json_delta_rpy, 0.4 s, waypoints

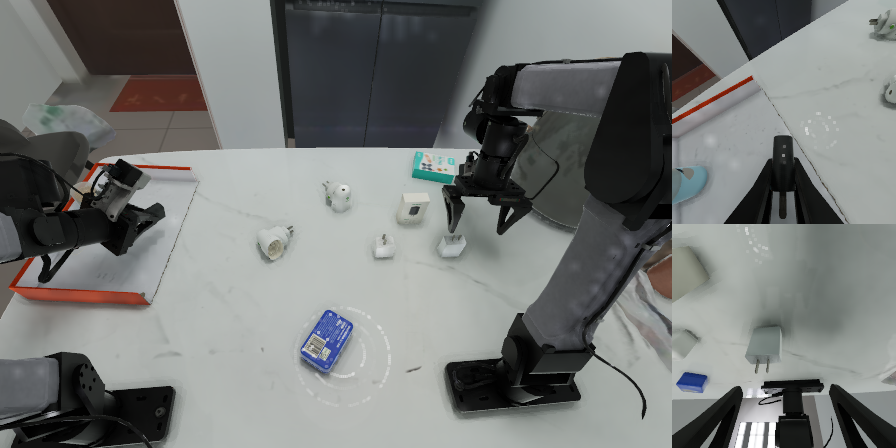R 254 -316 90, -38 4 -93, -11 -99 0, 91. L 322 303 75, 67 -37 -64, -59 -79 -15, 20. Camera -84 -2 563, 60 -8 -79, -9 -100 4

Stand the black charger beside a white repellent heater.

{"right": {"position": {"x": -84.1, "y": -76.6, "z": 36.5}, "rotation": {"roll": 1.0, "pitch": -3.4, "yaw": -22.7}, "grip": 0.80}, "left": {"position": {"x": -35.7, "y": -83.8, "z": 33.7}, "rotation": {"roll": 30.6, "pitch": 14.2, "yaw": -20.8}, "grip": 0.15}}
